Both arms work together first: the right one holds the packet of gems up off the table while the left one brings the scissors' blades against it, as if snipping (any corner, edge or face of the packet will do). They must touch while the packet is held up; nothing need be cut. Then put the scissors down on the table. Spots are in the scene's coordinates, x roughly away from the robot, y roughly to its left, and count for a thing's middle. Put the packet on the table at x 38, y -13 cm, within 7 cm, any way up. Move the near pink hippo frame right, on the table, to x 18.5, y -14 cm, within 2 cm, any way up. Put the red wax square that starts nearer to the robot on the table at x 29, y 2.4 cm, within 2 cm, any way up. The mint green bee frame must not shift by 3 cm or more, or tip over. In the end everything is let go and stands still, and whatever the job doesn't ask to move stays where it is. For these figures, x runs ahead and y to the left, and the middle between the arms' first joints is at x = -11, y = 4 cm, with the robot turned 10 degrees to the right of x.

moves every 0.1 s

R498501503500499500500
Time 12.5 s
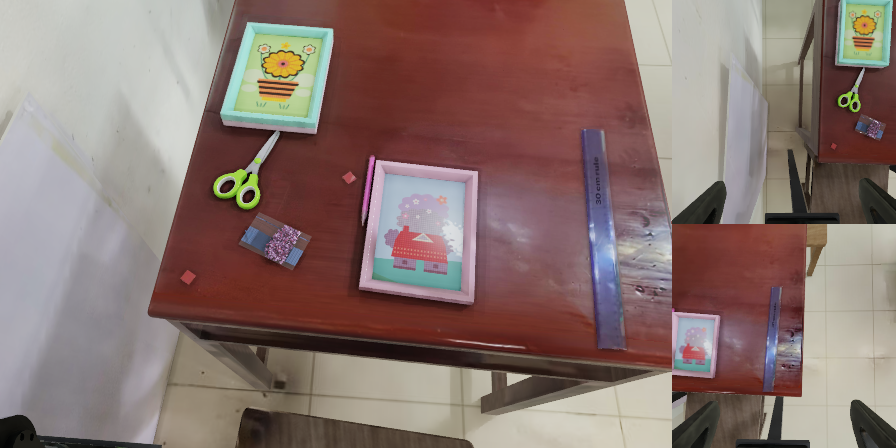C564 R589564303502588547600502493094 L413565313504590544600498495094

R491505512499495500500
R481511525498490500500
R467518540497484500500
R452524552498479499500
R437528558499476498500
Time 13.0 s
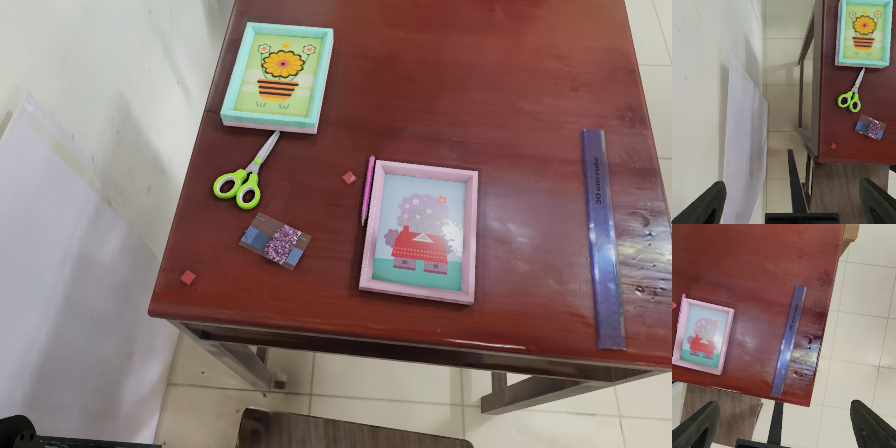C564 R576573313492592538599504511094 L413565313504590544600498495094

R420533559500473498500
R405539555500470497500
R392545547501469497500
R382550533502468497500
R376555517502468497500
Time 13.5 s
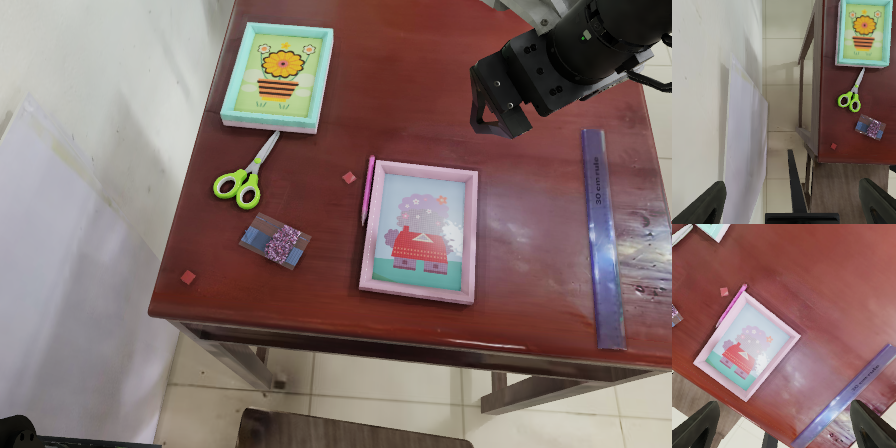C564 R534596328481596522584504554094 L413565313504590544600498495094

R376557501502469498500
R381558487503471498500
R392557476503473498500
R406552470503476499500
R423543470503480500500
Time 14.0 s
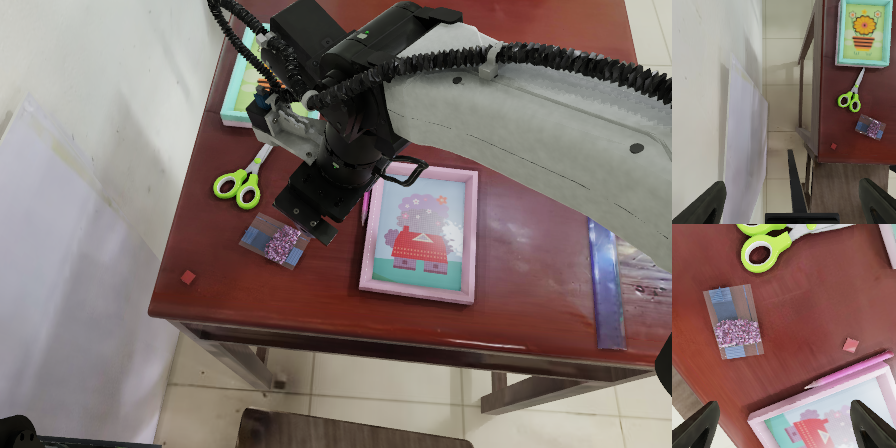C564 R489624315479597509555504584094 L413565313504590544600498495094

R442532476503486500500
R462519487504491501500
R478507499504496502500
R489500506504499502500
R494499507
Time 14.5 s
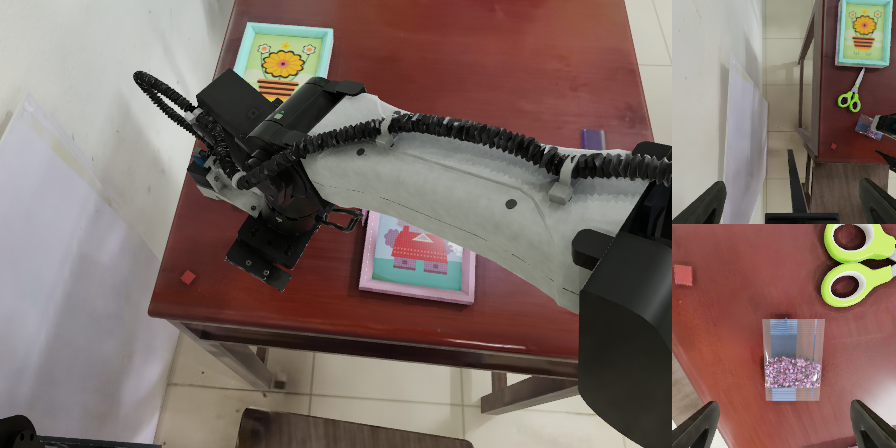C564 R477631308478597508545503589094 L413565313504590544600498495094

R496500506
R497500505
R497500505
R497500504
R498500503
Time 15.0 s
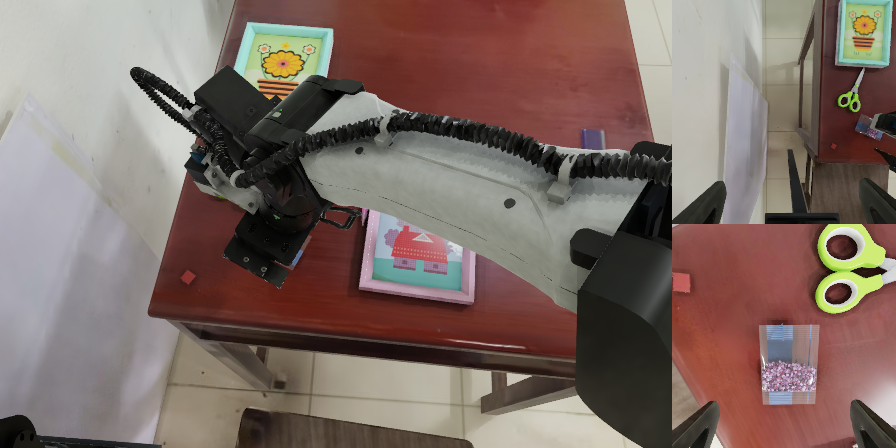C564 R477630309477597510545501589094 L413565313504590544600498495094

hold
hold
hold
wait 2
R502507500500500500478
R504515500499500499478
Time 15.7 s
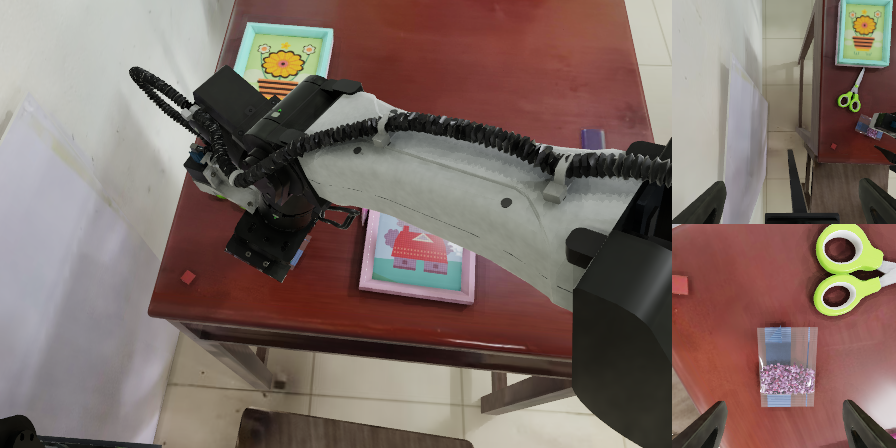C564 R476630310477597511545501589078 L413565313504590544600498495094

R504522500499500499489
R506529498
R508529497
R507525497
R506518498
